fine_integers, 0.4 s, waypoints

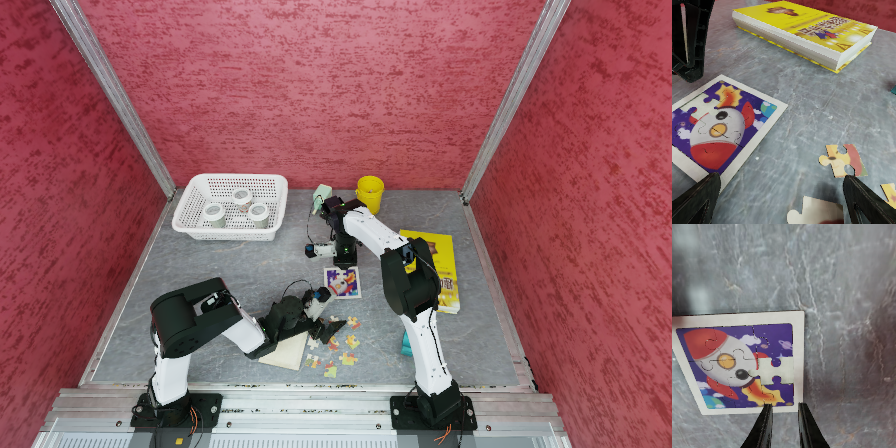R 385 -94 50, 1 1 -100, 100 4 1, 18. L 249 -65 19, 48 -77 -41, -83 -55 5, 93. Camera -118 -66 866, 63 0 -78, 1 -100 1
38537,-9409,4992,21802,22608,305,1809,24932,-6461,1918,20049,-10374,12564,9290

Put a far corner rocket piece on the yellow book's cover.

38210,-8385,2646,21540,22950,-57,1741,24587,-6072,953,20318,-10423,12208,9312
